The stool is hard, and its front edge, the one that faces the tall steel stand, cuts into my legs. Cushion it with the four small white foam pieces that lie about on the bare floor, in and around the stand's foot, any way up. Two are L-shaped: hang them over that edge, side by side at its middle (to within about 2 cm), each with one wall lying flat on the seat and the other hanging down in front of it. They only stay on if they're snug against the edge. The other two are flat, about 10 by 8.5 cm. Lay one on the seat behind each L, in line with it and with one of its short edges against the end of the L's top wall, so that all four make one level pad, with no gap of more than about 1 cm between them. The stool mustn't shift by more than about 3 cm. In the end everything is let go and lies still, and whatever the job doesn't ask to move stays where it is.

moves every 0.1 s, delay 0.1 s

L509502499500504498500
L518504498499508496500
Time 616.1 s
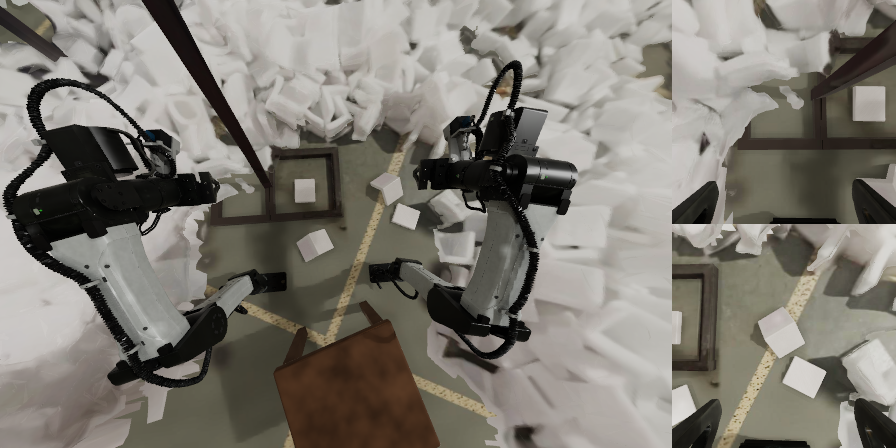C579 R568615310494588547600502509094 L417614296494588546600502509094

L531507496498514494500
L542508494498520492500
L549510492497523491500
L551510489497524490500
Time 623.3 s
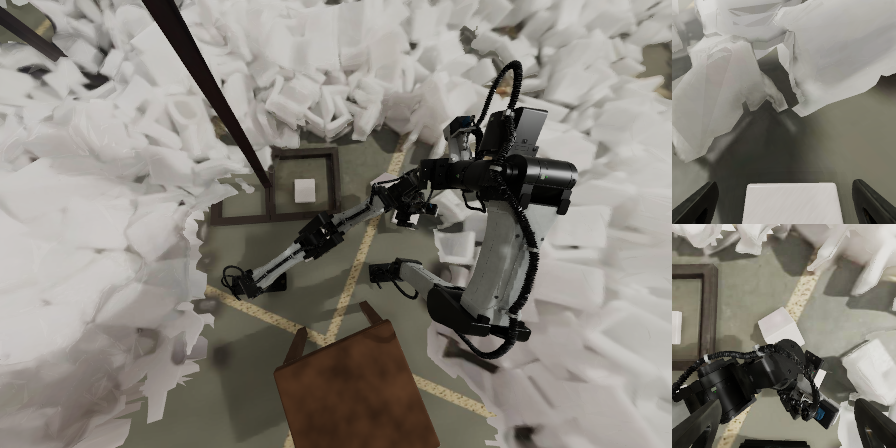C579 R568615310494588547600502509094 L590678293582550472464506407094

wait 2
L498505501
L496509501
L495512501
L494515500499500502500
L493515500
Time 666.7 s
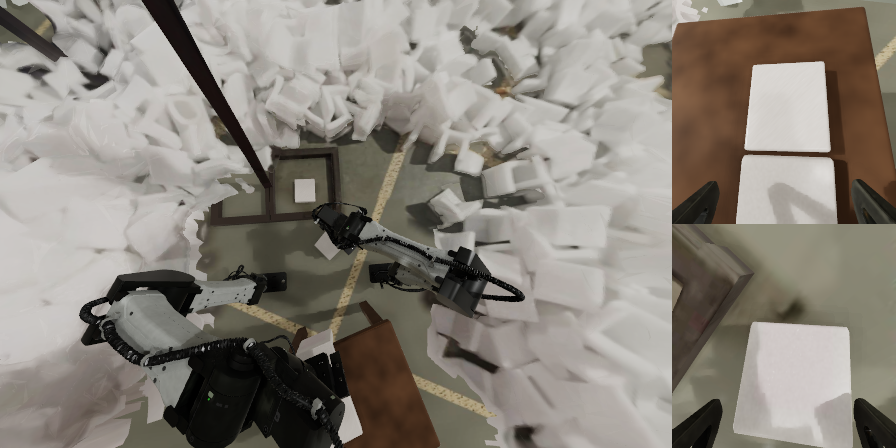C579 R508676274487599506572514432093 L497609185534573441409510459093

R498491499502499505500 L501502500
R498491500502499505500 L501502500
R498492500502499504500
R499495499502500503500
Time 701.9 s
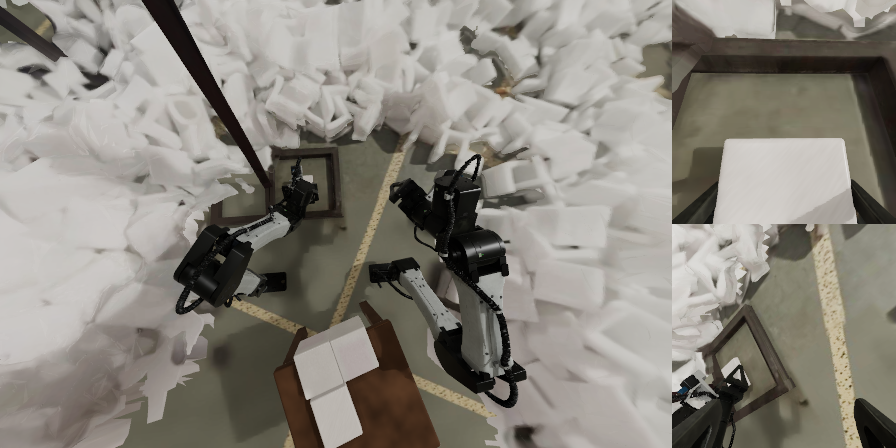C579 R552626297485575564575551458093 L473680326498564577600495507082

L501499501
hold
hold
hold
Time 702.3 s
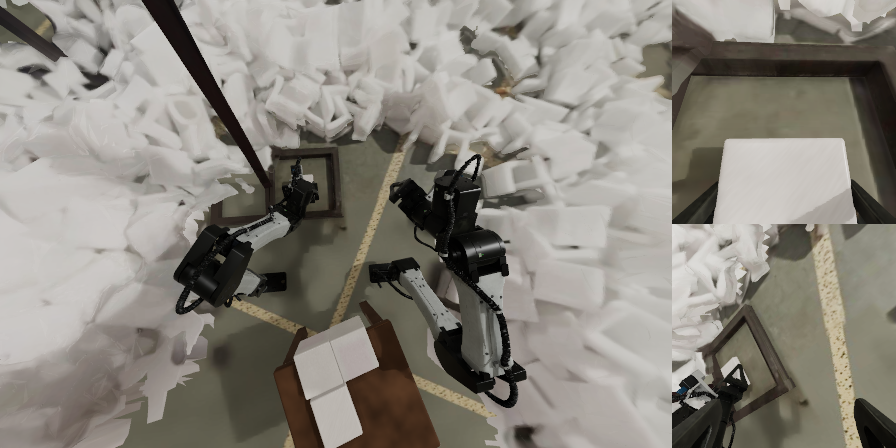C579 R552626297485575564575551458093 L473679327498563578600494507082

hold
L505496492497504502500
L510491484495509504500
L517483476493513506500
L523481471492518507500
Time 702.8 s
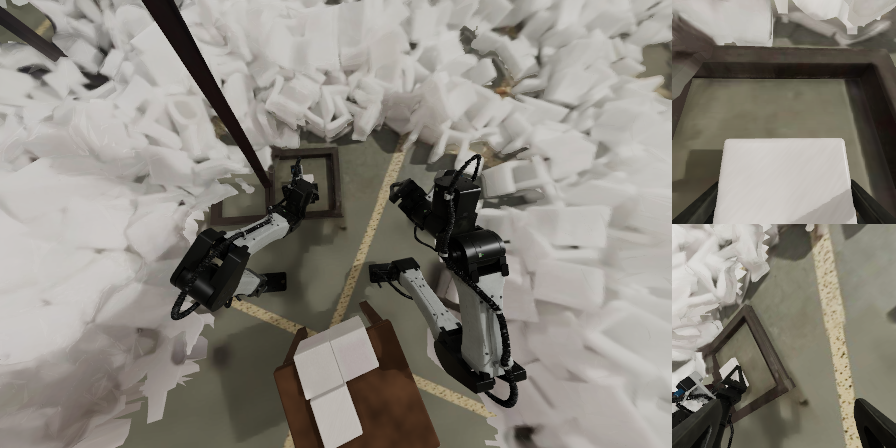C579 R552626297485575564575551458093 L474676325500562578600494505082

L526483468491520508500
L526484468491521509500
L527483468491522509500
L528479469492522508500
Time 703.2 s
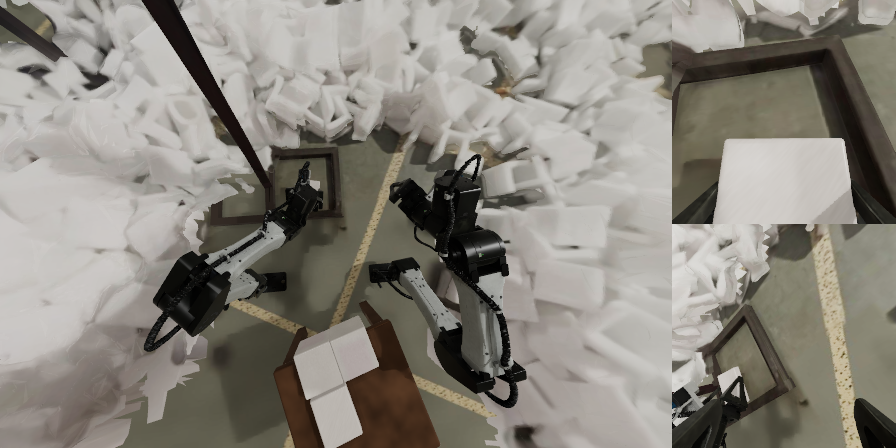C579 R552626297485575564575551458093 L480670316509566575599500489082

L528477468493522507500
L528477467493523507500
L526478466493523506500
L525478466494523506500
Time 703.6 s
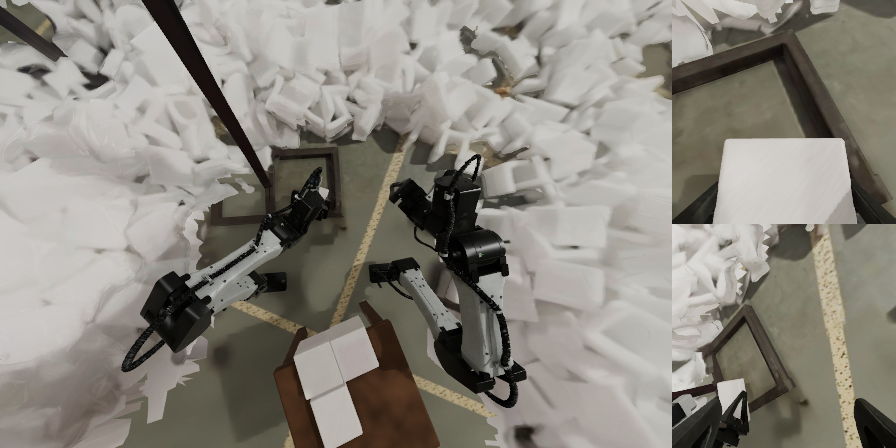C579 R552626297485575564575551458093 L488662308519568571595504470082

L524478464494523506500
L525476463495523506500
L524475464495523505500
L522474464495523504500
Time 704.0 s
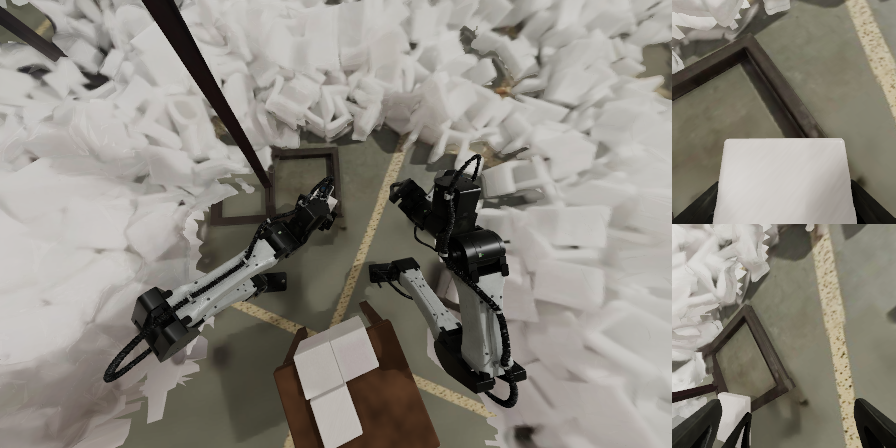C579 R552626297485575564575551458093 L495655298529571564587507452082

L520474463496523504500
L520473462496524504500
L520472461496524503500
L519472462496524502500
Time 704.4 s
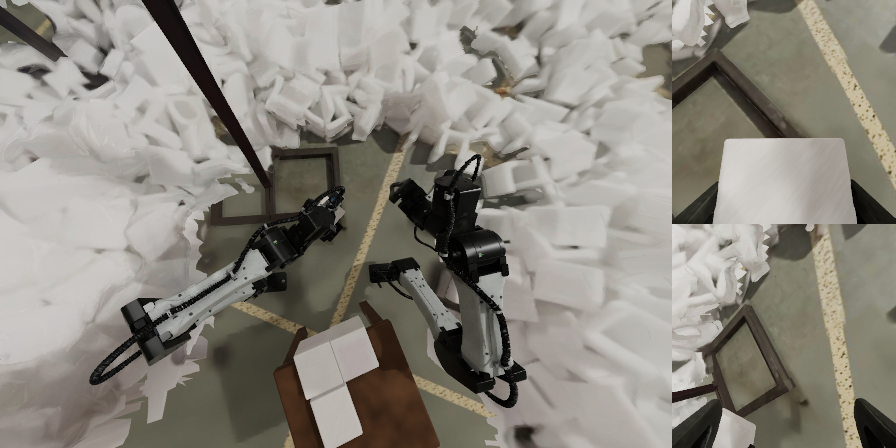C579 R552626297485575564575551458093 L501647289540572557576508436082

L518472461497524502500
L517472460497524502500
L517470460497524501500
L517470460497524501500
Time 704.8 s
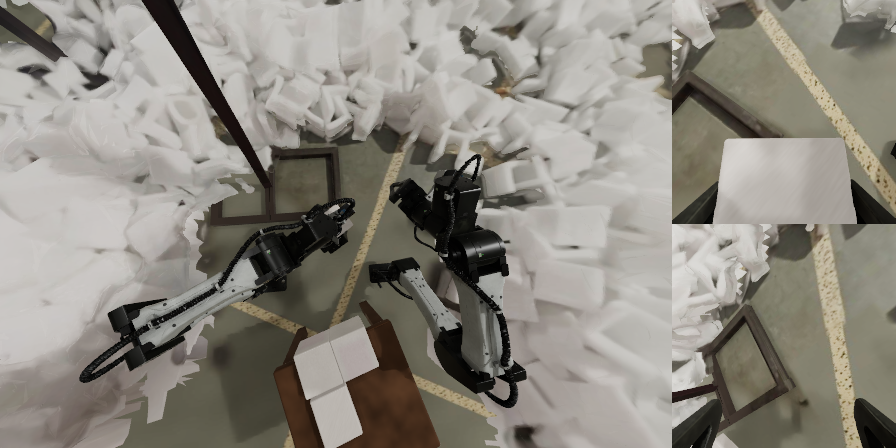C579 R552626297485575564575551458093 L506639279550572548562508422082

L516470459497524500500
L515471458497525500500
L514471457497525500500
L513470456497525500500
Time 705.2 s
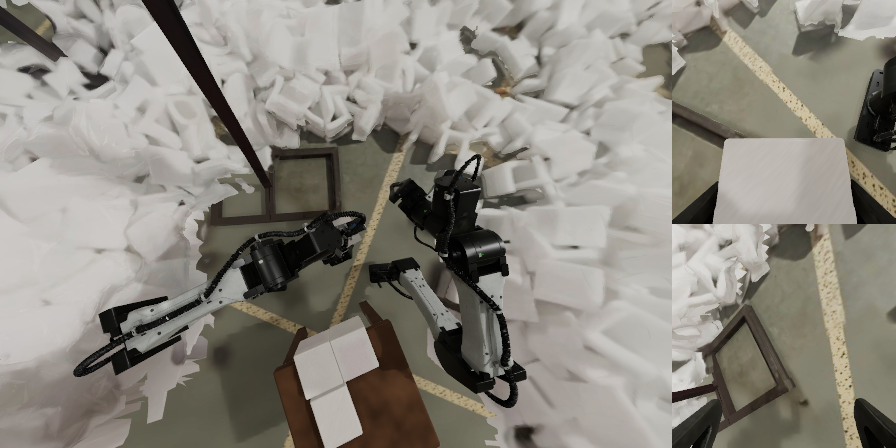C579 R552626297485575564575551458093 L511630270559572537545508411082

L513471455497525499500
L513473455497525500500
L512477454497525501500
L512477454497526501500
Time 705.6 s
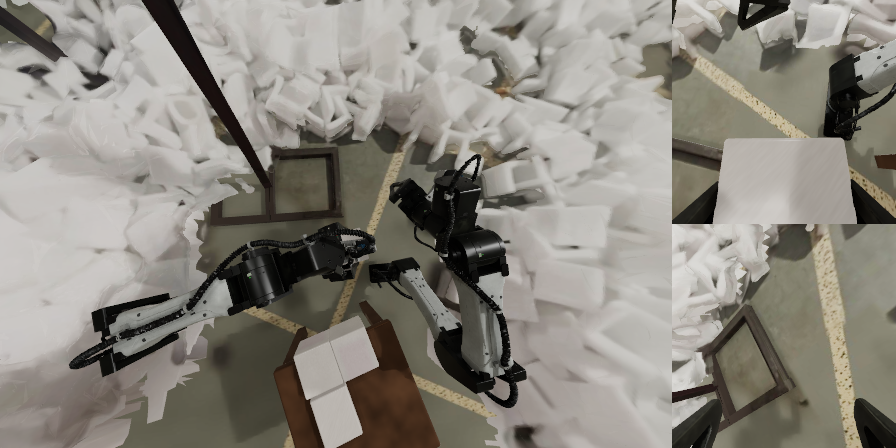C579 R552626297485575564575551458093 L515620259568569524527507404082

L513482454496526501500
L513484454496526502500
L513485452496526502500
L513484451496527502500
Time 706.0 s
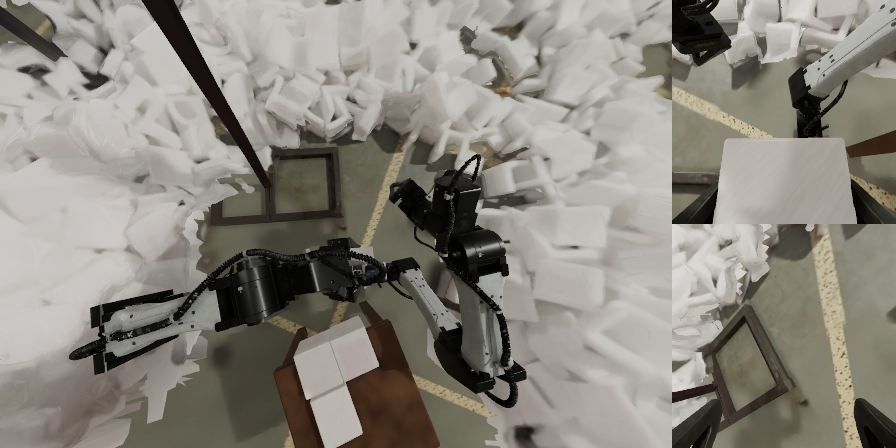C579 R552626297485575564575551458093 L519613247573568509506507400082

L511485450496527502500
L511486450496527502500
L510488449496527502500
L509489449496527502500
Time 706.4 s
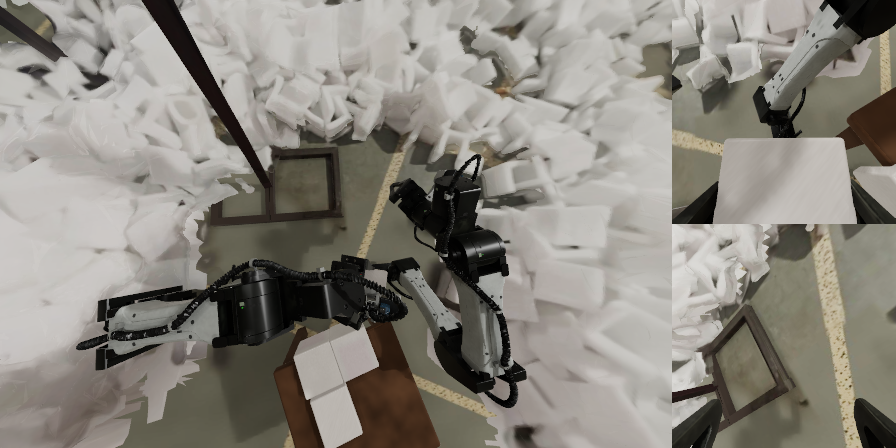C579 R552626297485575564575551458093 L524608235574567492484506402082

L508491449497527501500
L508492448497527501500
L508493448497527501500
L508493448497527501500
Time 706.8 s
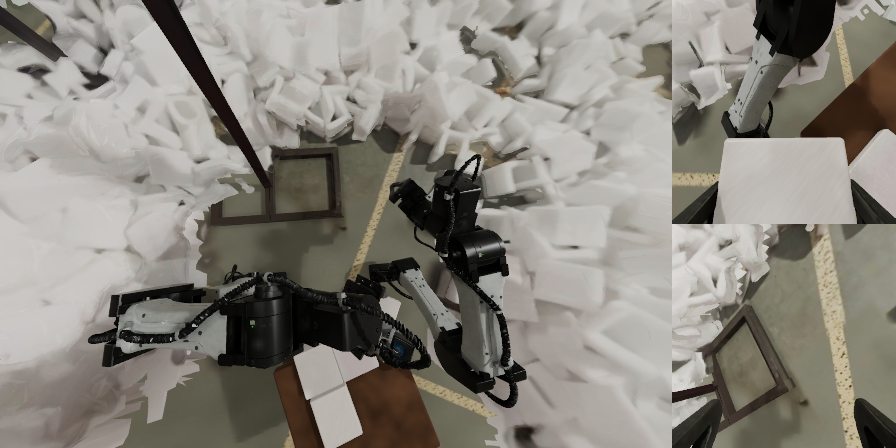C579 R552626297485575564575551458093 L527604222571566476462506408082

L507495448498527501500
L505497447498527501500
L504499447498527501500
L504501448498527501500
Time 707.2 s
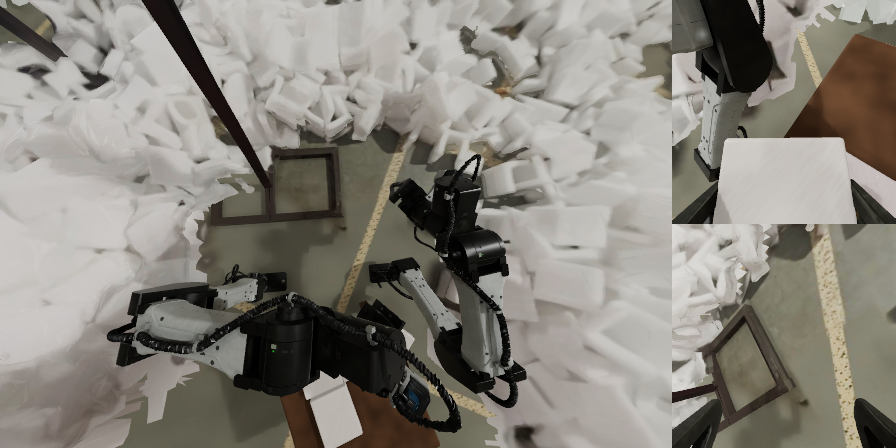C579 R552626297485575564575551458093 L531602208565565461443508418082

L503502448498527500500
L502504447498527500500
L500505447498527500500
L499505448498526500500
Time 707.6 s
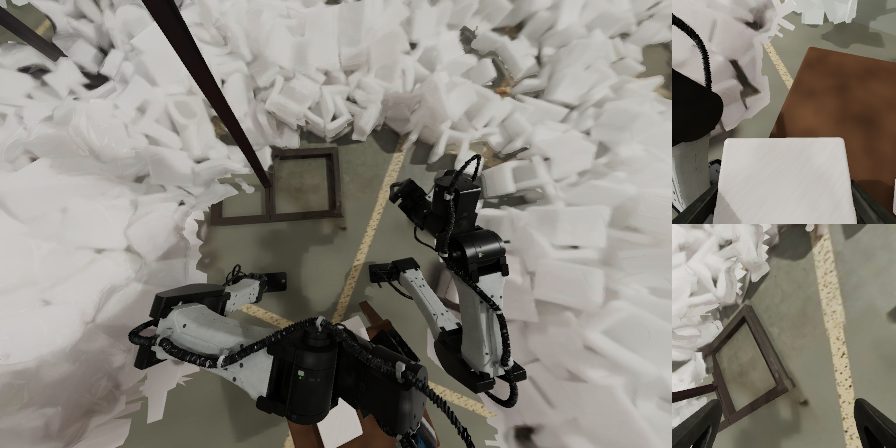C579 R552626297485575564575551458093 L533603194556565448427510433082

L496508448497526501500
L493511448497526503500
L493509458496521503500
L492514466497518505500
